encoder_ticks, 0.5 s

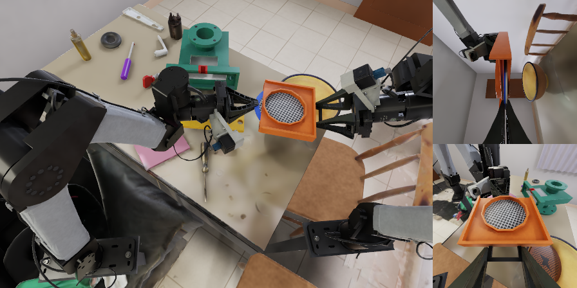R joints -17 78 56 -70 -63 -93, 245 -227 201, 24 86 -46, 97 -26 2, 52. L joints -39 111 50 61 50 90, 285 -80 195, 2 -100 1, 1 -1 -100, 4. Camera -26 46 605, 46 -7 -89, -8 -100 4
1859,2940,2688,1252,1335,988,52,1608,3306,2615,2744,2619,3076,4

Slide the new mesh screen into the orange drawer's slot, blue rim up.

1856,2943,2690,1250,1330,987,12,1599,3309,2626,2745,2610,3075,0
